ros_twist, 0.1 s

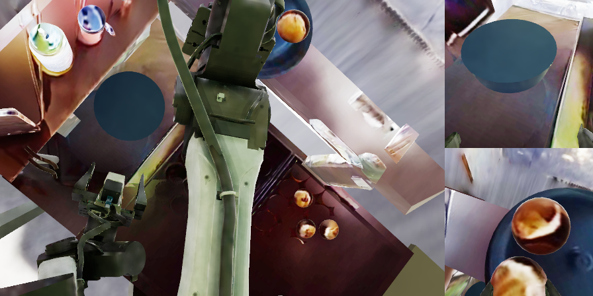R 576 -167 365, 64 -4 -77, -6 -100 0, 35. L 311 -77 60, 89 5 -45, 5 -100 -1, 92. Camera 362 -105 962, 7 -17 -98, 31 -93 19

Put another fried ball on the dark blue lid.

right_twist: {linear: {x: -0.003, y: 0.006, z: -0.004}, angular: {x: 0.00, y: 0.00, z: 0.00}}
right_gripper: {position: 0.024}
left_twist: {linear: {x: 0.000, y: 0.000, z: 0.000}, angular: {x: 0.00, y: 0.00, z: 0.00}}
left_gripper: {position: 0.092}
